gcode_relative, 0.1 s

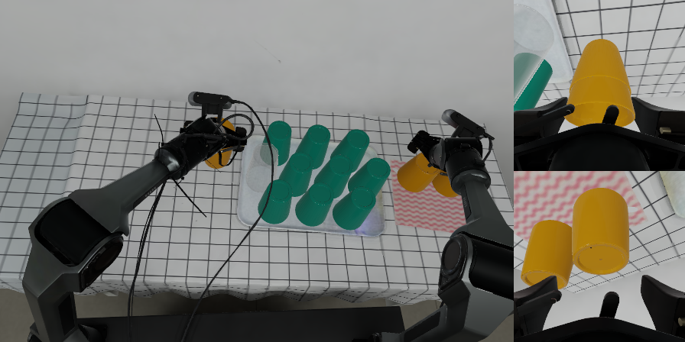R 442 -466 129, 45 -35 -82, 61 79 -1, 91. L 452 69 134, 55 -3 -83, 6 100 1, 83. Camera 5 10 838, 45 -5 -89, 4 -100 8

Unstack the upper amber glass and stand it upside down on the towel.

T1 G91 G1 X-0.1 Y-0.3 Z2.7 A0.0 B0.0 C0.0 S91.3
T2 G91 G1 X0.4 Y-0.2 Z0.4 A0.0 B0.0 C0.0 S41.8
